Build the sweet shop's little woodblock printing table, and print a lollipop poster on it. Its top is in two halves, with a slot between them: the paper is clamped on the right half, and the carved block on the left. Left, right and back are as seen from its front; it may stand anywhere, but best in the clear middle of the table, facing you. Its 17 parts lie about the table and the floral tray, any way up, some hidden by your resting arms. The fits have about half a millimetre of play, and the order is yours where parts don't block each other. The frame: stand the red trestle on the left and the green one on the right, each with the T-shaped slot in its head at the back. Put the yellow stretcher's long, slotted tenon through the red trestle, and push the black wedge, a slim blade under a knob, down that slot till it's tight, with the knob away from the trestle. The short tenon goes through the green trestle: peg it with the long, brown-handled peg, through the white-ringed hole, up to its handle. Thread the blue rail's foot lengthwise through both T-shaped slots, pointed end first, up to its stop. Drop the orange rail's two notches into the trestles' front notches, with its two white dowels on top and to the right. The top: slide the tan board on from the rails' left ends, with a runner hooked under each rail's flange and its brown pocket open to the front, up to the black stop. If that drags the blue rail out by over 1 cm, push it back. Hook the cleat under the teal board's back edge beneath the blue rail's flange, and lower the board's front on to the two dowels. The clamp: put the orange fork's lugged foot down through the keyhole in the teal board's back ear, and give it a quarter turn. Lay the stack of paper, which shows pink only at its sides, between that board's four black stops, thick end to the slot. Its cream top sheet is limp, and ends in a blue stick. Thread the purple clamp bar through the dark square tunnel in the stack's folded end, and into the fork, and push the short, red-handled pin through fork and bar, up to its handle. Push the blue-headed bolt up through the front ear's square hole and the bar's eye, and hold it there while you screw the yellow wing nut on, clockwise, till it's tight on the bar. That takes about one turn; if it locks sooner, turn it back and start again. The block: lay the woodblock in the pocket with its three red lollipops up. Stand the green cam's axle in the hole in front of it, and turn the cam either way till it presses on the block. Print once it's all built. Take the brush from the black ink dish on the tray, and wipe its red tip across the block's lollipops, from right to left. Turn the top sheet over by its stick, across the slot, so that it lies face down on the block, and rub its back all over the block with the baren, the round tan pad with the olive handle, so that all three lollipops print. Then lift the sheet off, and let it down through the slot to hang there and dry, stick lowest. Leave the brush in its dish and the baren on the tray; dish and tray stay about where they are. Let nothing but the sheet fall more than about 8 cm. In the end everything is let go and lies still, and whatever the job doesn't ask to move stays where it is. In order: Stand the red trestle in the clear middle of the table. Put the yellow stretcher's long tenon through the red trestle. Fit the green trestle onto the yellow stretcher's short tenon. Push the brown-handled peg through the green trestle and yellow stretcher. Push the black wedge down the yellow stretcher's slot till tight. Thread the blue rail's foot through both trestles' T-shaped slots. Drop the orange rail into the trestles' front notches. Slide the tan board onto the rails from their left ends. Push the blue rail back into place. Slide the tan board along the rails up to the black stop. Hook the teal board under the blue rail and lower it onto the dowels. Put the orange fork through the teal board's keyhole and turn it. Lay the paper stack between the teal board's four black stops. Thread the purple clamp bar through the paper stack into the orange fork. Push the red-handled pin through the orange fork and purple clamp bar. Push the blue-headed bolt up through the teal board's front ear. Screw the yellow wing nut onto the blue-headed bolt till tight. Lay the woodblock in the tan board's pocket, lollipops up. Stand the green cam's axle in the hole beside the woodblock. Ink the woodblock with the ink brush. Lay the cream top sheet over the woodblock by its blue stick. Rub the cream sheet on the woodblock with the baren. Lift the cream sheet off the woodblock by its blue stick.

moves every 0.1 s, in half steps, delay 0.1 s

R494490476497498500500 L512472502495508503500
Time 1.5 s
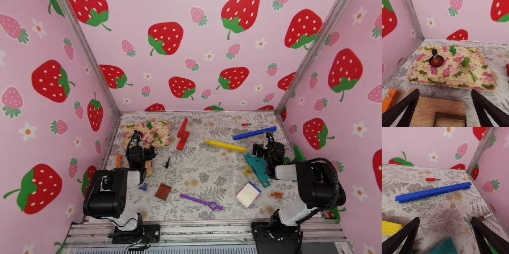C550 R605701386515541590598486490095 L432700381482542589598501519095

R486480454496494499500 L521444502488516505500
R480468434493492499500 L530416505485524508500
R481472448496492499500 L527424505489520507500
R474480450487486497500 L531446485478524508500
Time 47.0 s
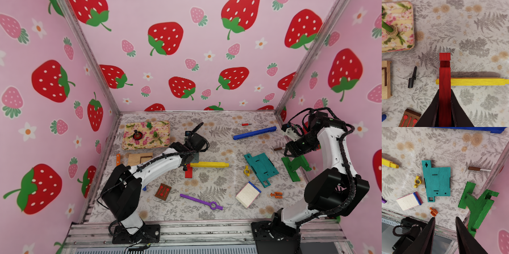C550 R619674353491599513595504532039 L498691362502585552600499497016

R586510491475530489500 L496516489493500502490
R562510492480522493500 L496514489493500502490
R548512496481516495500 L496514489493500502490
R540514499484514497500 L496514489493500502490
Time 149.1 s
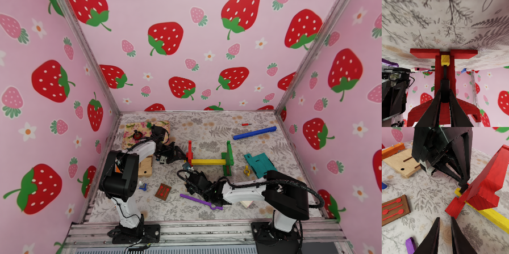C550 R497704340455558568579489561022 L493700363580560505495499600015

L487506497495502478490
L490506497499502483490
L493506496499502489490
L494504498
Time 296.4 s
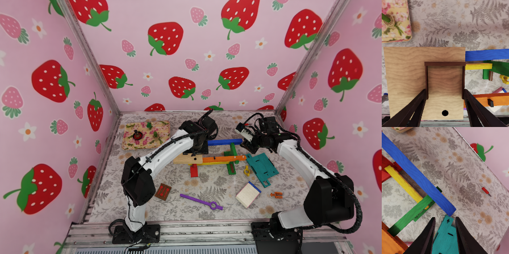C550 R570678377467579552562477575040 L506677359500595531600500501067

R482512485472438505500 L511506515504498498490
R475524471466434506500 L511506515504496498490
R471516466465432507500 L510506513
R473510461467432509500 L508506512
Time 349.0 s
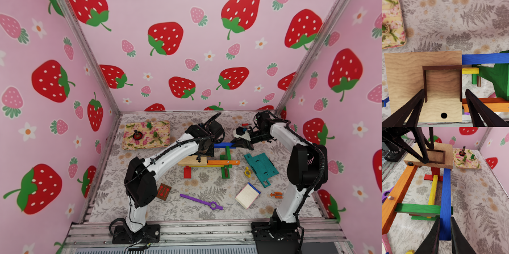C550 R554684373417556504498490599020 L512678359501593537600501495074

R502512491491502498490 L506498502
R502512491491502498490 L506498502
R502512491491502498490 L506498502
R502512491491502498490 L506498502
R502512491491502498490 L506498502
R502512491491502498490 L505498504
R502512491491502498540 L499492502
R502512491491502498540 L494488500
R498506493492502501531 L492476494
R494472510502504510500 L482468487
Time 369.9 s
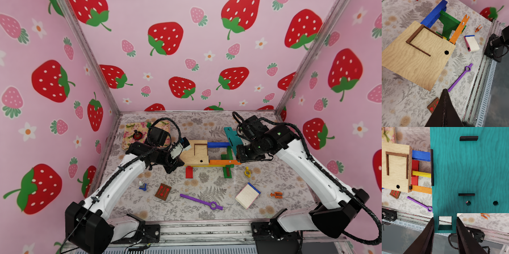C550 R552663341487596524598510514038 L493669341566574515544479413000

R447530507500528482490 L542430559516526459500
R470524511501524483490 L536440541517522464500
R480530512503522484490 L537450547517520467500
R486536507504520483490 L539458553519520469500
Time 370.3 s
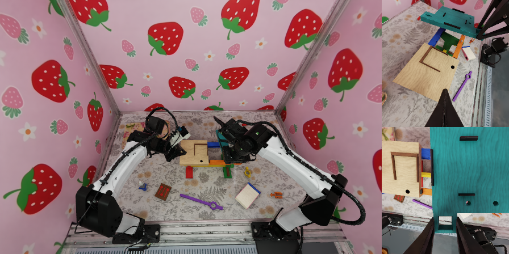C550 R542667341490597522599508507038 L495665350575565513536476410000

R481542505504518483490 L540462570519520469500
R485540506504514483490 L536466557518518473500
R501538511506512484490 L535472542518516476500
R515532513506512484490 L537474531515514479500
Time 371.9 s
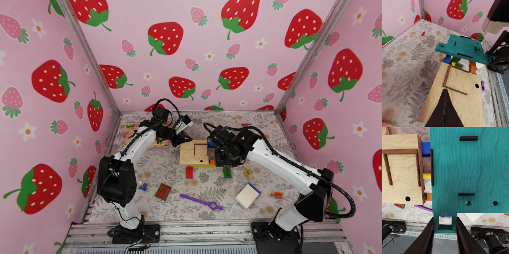C550 R536674341493597522600507501038 L502669371583555511527478406000

R523516504504504485490 L521470494509510486500
R516508506505502488490 L521470494509510486500
R510502503504502493490 L518474494508508491500
R506502500 L512480495506506492500
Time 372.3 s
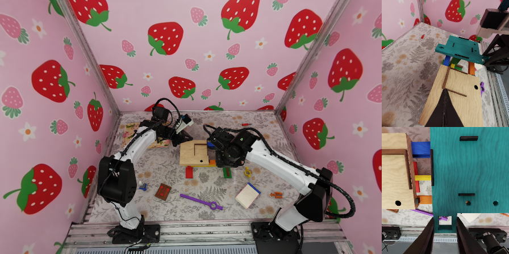C550 R538675342498597525600502499038 L503667371585552511525479405000

R503502497 L507486498504504495500
R503504497 L504492495
R503504497 L503496497
R503504497
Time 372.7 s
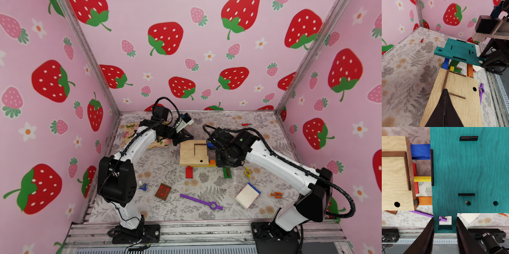C550 R539676342499597526600501499038 L504666371586550510522480405000

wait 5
R498508499
R500514497497498500490
R497518497
R494518500497498500490
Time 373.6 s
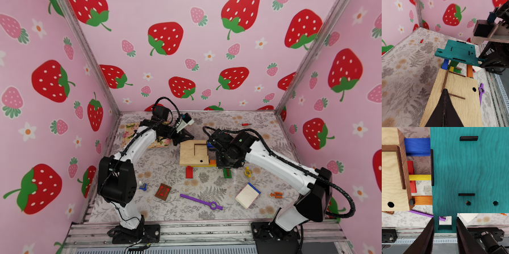C550 R540678341502597524600498499038 L504665371586549510522481404000

R490512502
R490506499
R491506492
R492506488500498503490
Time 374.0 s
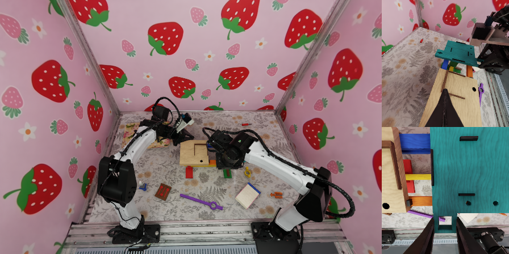C550 R540678341502597524600498499038 L504665371586550510522480404000

R493506484
R493504484
R494502485498498506490
R493500486496498505490
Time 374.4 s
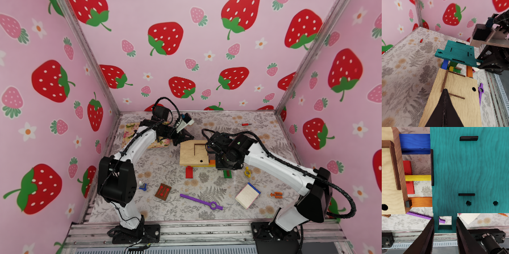C550 R540679341503597526600498498038 L504666370586550510522480405000

R494500485496496505490
R494498485496496505490
R494498485495496503490
R493498486495496503490
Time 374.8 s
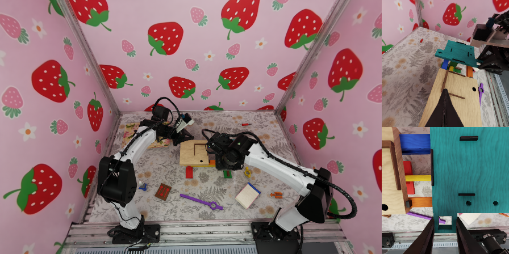C550 R539679340502596526600498498038 L504666371586550510522480405000

R493498489496498505490
R495498491
R496498492
R500500494
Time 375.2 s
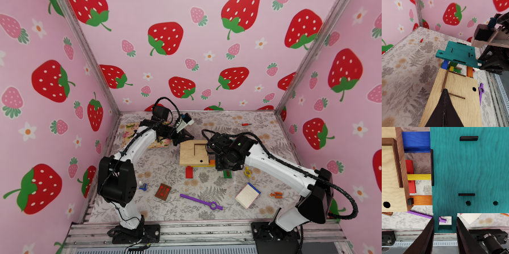C550 R539679339500597526600500499038 L504666371586550510522480405000

hold
hold
R501504498500500500490
R503508497503498500490
R503512497506500500490
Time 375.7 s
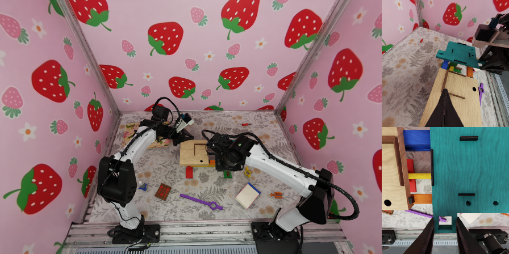C550 R539679339500597526600500500038 L504666371586550510522480405000

R501514498508500499490
R500514497508500499490
R498514499508500499490
R498514499508502499490
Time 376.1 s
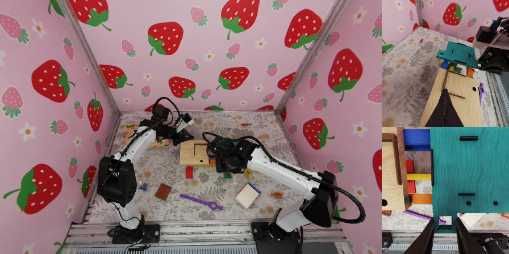C550 R539681339500595531600500501038 L504666371586550510522480405000

R498514499508502499490
R497512500
R499512502
R497512503
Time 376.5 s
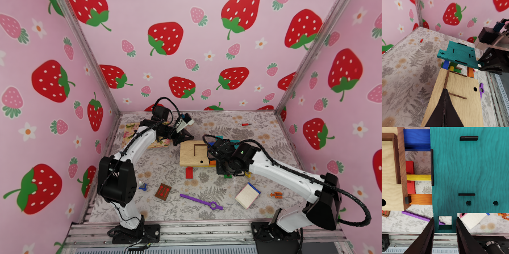C550 R539681338499594533600500502038 L504666371586550510522480405000

R497512503
R497512503
R497512503
R497512503
R497510503
R499510504
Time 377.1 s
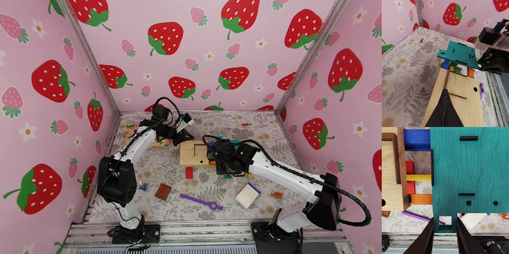C550 R539681338500594534600500501038 L504666371586550510522480405000

R499510504
R497510503
R499510502
R497510503
R499508504497504500490
R500506506496504499490
R500504506496504499490
R499502507493506499490
R498504506496506499490
R496504505496506499490
R497504503
R497504503498504499490
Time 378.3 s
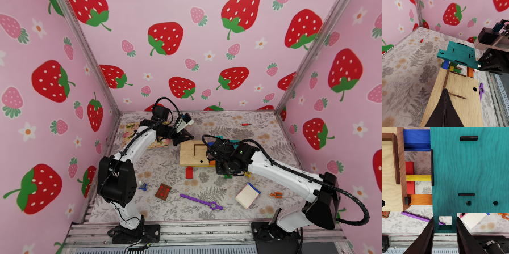C550 R539682338500594534600500500038 L504666371586550510522480405000

R499504502498502499490
hold
R502502501
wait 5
R500502500
R500500497
R500500497498500499530
R500500497499500502530
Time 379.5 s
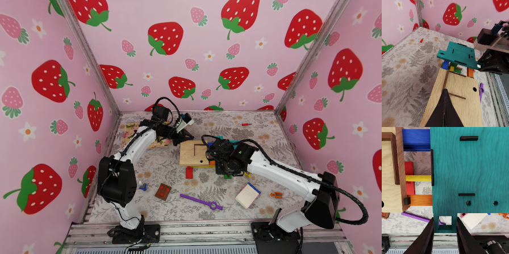C550 R539682338500594533600500500040 L504666371586550510522480405000

R498500499500500500526
R500494503
R502492504
R502492504
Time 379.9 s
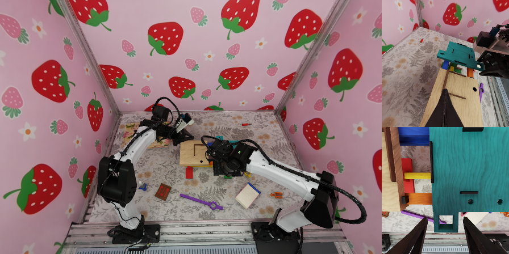C550 R538683337500595530600500500066 L504666371586550510522480405000

R502492504
R502492504
R503494505
R503494505
R502494504
R502494504
R500494503
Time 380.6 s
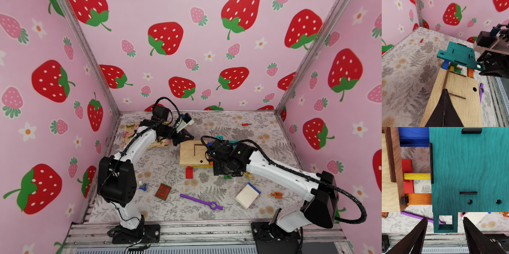C550 R539683338501595531600499500066 L504666371586550510522480405000

R499494502
R499496502
R499496502
R499496502
R499496502
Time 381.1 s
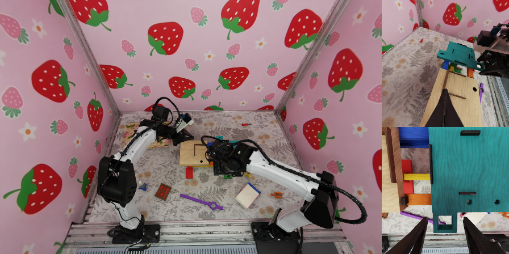C550 R539683338501595532600499500066 L504666371586550510522480405000

hold
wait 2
R498472493
R500444484
R520420488500506503500
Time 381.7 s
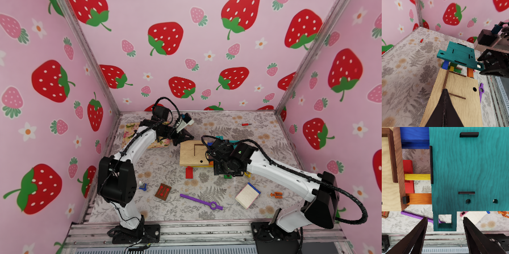C550 R538680337500595532600500500066 L504666371586550510522480405000

R543414492497516503500
R575442501492526501500
R594468509484534500500
R589492507480532499500
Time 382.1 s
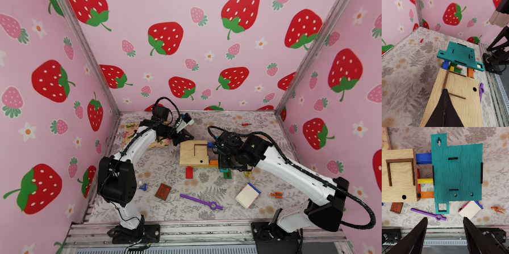C550 R546667339500594534599503491066 L504666371586550510522480405000

R581504503479532500500
R577506502479532503500
R564506499482528506500
R566510496481530507500
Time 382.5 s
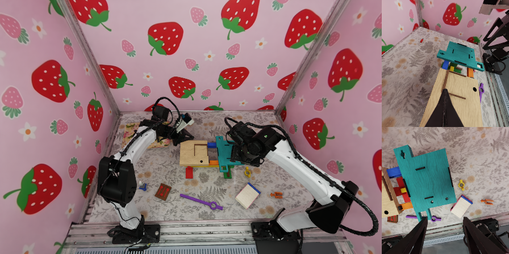C550 R560667342506596527596502472066 L504666371586550510522480405000

R570514491479532509500
R556518490481526507500
R563524485479530509479
R565528482477532509479
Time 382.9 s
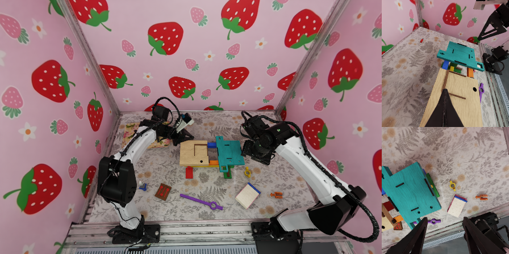C550 R570667344506597522590504456057 L504666371586550510522480405000

R551524483479526509489
R554526480481528510500
R555528475480530512500
R567534470479538516500
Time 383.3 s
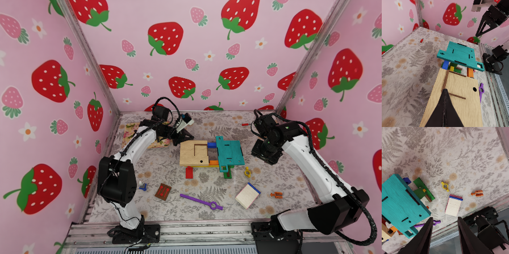C550 R581670343506599514581504441046 L504666371586550510522480405000

R573534470477542518500
R564536465478540520500
R558536462479538522500
R550538459481538523500
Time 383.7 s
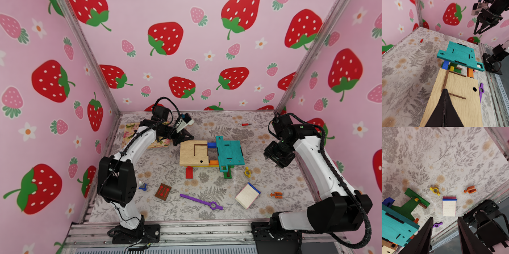C550 R595674340502600506562503422046 L504666371586550510522480405000

R546536458483538523500
R542536457487538525500
R538538458488540527500
R533540457490540528500
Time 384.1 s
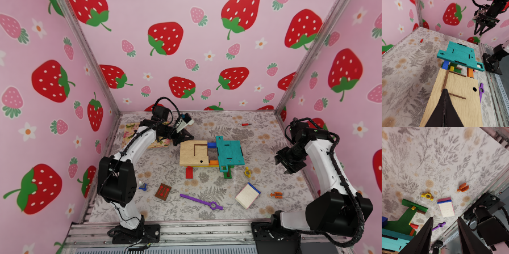C550 R605679334494600500541502409046 L504666371586550510522480405000

R529540462491540526500
R525540464494540526500
R522542464497540526500
R520546464498540527500
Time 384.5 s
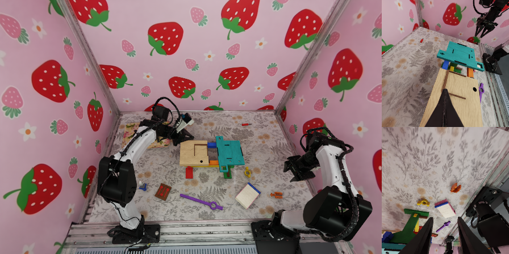C550 R613685327484599498518500402046 L504666371586550510522480405000

R516548466500540528500
R510552469501540530500
R505554473502538528500
R499542483503526524500
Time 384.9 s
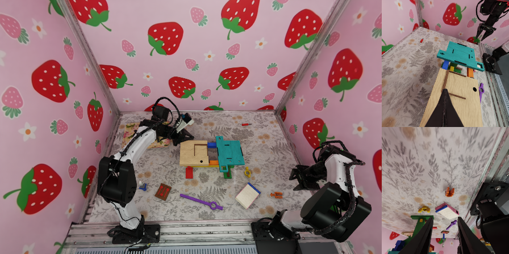C550 R618693320474597501494500400046 L504666371586550510522480405000

R493540489503520521500
R490536494503514518500
R486540491500514518500
R487536494500512518500
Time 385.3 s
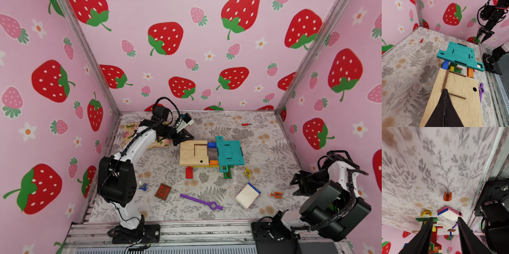C550 R618698318470595505485500401046 L504666371586550510522480405000

R487530497501510517500
R487526497501510517500
R485526496500510516500
R485526493500510516500
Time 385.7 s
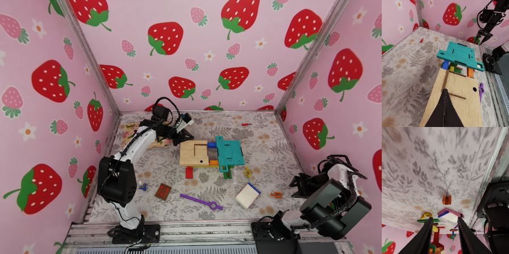C550 R619701317468595507481501402046 L504666371586550510522480405000

R485524493499508517500
R484518494500508516500
R484514497498504514500
R481510497500504513500
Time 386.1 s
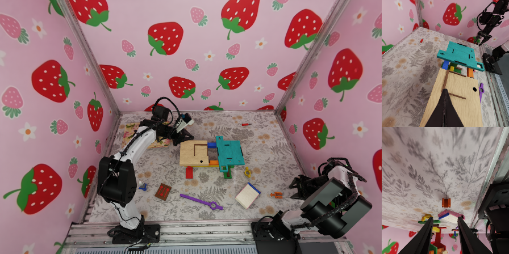C550 R619703317467594508478500402046 L504666371586550510522480405000

R481508497500504513500
R481508497498504514500
R481508497498502514500
R484506497498502512500
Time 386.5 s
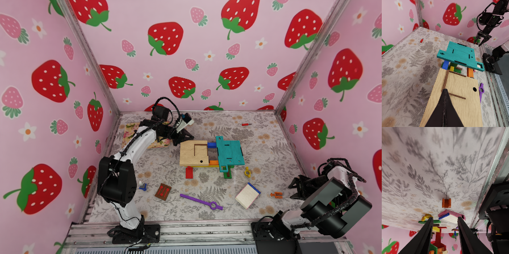C550 R618704317465593508478500403046 L504666371586550510522480405000

R488502495498502509500
R493500496
R495498496
R495498496
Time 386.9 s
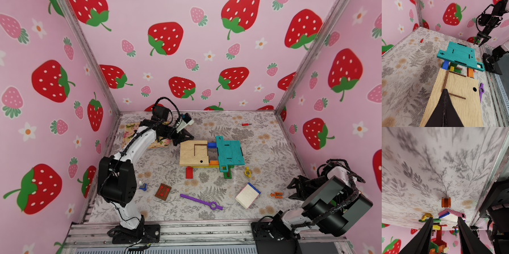C550 R617704317463592508477499403046 L504666371586550510522480405000

R495498496
hold
hold
hold
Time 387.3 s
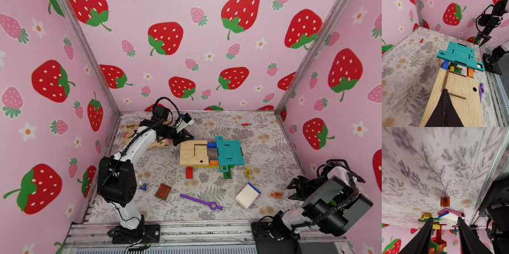C550 R617704317461592508477498403046 L504666371586550510522480405000

hold
hold
R492520504502500501500
R483538504503500505500
R481546507503500505500
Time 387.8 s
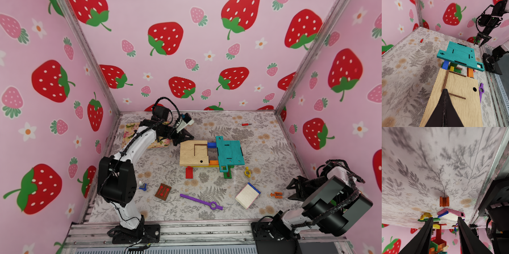C550 R615706316459591507477497403046 L504666371586550510522480405000

R488544514506500502500
R496536520507500498500
R499532520508502496500
R500528518507502498500
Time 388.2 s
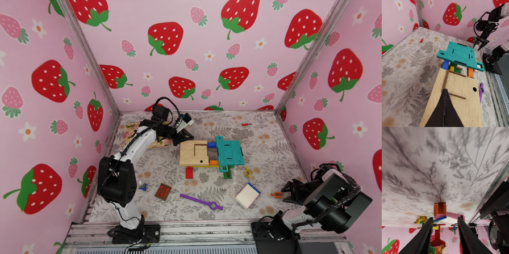C550 R612712316456590507477496403046 L504666371586550510522480405000

R501522517505502497500
R500520516505502497500
R498518514505502497500
R497520513
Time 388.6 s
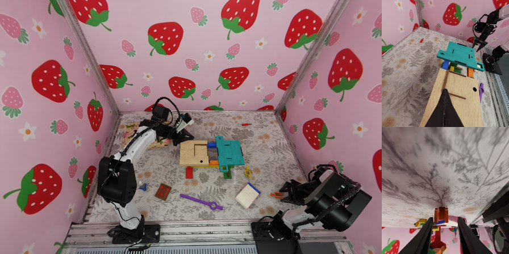C550 R611715316456589508477497403046 L504666371586550510522480405000

R497520513
R500516513
R504510511
R505506512
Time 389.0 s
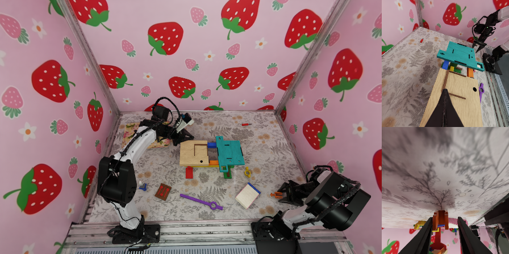C550 R610717317456589508476497403046 L504666371586550510522480405000

R504504511
R504504508
R504504508
R502504507
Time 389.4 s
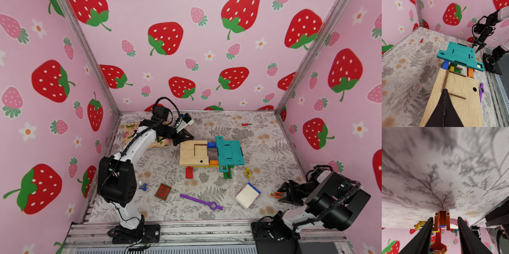C550 R611717317457590509476498403046 L504666371586550510522480405000

R500502506
hold
hold
hold
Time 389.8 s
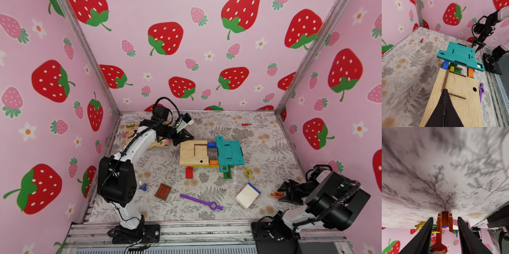C550 R611717318457590510476499403046 L504666371586550510522480405000

hold
R498500499500500500460
R498500499500500500460
R498500499500500500475
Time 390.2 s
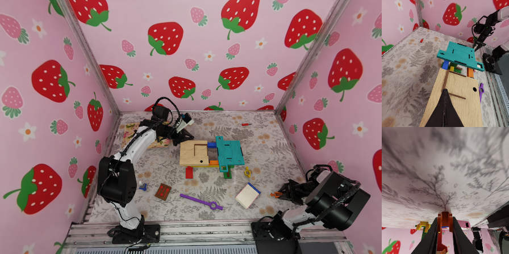C550 R611717318457590510476499403023 L504665371586550510522480405000

R501500498498500499477
R501500498498500499477
R501500498498498499477
R501484498
R503470500
R503454500
